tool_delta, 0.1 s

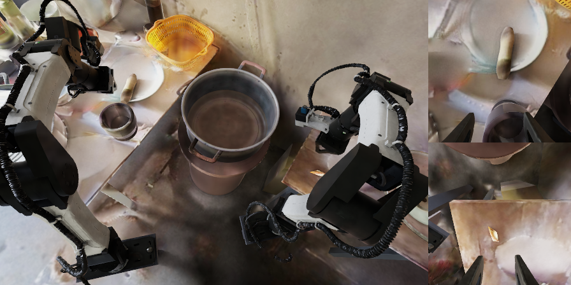R 341 597 275, -2 100 2, 55 0 83, 34. L -298 578 445, 4 91 42, 100 -4 -1, 55. Camera 727, 5 91 42, 100 -5 0

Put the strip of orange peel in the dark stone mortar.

R458494548511486473499 L551514563492504509499
